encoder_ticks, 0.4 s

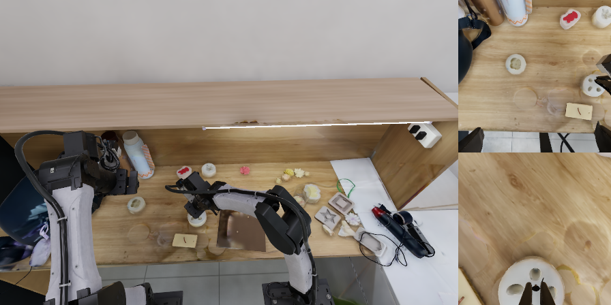R joints 47 112 78 -25 0 -1, 330 107 79, 36 38 -85, 74 -67 1, 6. L joints 13 77 100 -84 7 12, 274 291 327, 50 1 -86, 0 -100 -1, 92. Camera -127 -5 864, 69 -5 -72, -7 -100 0
2582,3326,2938,1763,2054,2037,6,2197,2919,3183,1091,2123,2181,92

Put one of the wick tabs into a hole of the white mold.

2580,3365,2930,1783,2050,2037,2,2197,2919,3183,1091,2123,2181,92
